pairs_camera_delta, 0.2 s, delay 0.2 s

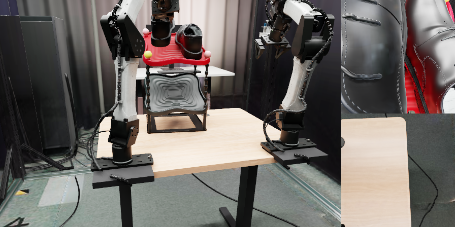R 436 -259 1129, -8 66 74, 98 -7 17, 94. L -4 -373 1003, 19 29 94, 98 -10 -17, 8. Camera 424, 0 -95 -31

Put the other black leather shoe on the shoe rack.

R: position x=+0 y=+0 z=+0 | L: position x=-16 y=+6 z=+9 rotation rx=-0.4 ry=-6.4 rz=+1.5 grip=-8
